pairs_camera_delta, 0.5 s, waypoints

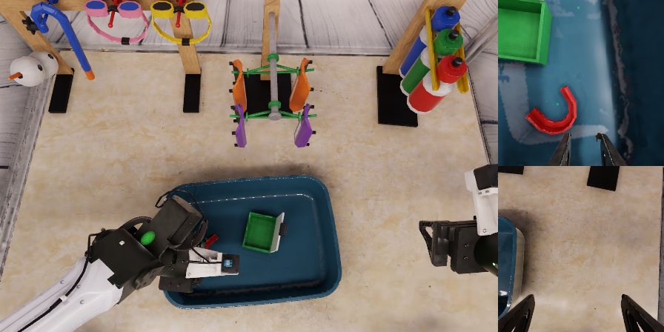R 327 96 535, -5 -20 98, 100 -7 3, 87. L -94 200 669, 38 35 86, -8 93 -35, 31. Camera 754, 0 -34 -94

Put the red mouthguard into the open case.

R: position x=+0 y=+0 z=+0 grip=+1 | L: position x=+9 y=-7 z=+13 rotation rx=+2.5 ry=-0.3 rz=-0.8 grip=-1
